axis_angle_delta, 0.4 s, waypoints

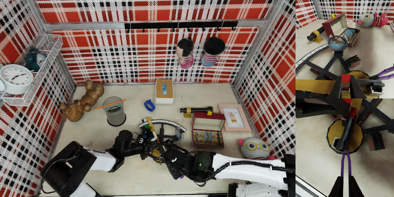R 149 -56 103, 39 26 -88, 54 -84 0, 15. L 243 12 113, 32 -90 -31, -95 -32 -3, 11. Camera -124 52 898, 64 0 -77, -1 -100 -1

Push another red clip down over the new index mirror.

right gripper: 0.0
left position: 0.1 0.2 -0.5; rotation: 0.60 0.72 0.35 2.8; gripper: 0.0
